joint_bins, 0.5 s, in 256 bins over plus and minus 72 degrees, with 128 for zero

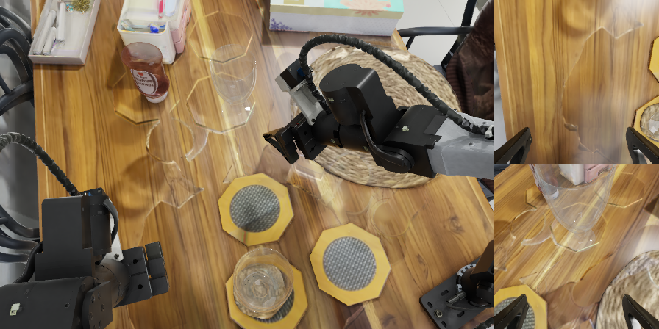R joints 21 87 50 -4 1 6, 397 -164 117, 71 25 -66, 27 -96 -7, 93. L joints -25 86 72 -60 -3 -8, 297 183 146, 29 -7 -96, -28 -96 -1, 93. Camera 138 71 714, 34 -20 -92, -51 -86 0

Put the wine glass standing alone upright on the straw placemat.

128 129 128 130 127 126 255 129 127 128 127 129 130 254
